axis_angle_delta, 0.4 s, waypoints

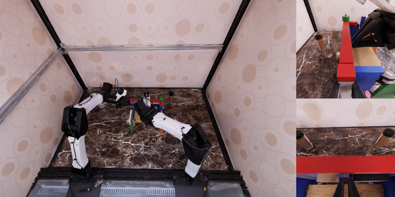R 392 -45 192, 83 -2 -56, -4 -100 -2, 6. L 422 72 192, -2 -96 -27, -100 2 0, 20. Camera -121 -72 885, 64 2 -77, 2 -100 -1

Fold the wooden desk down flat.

right position: 0.3 -0.6 -0.8; rotation: -0.14 0.61 0.78 1.5; gripper: 0.4
left position: 0.0 0.0 0.0; gripper: 0.0
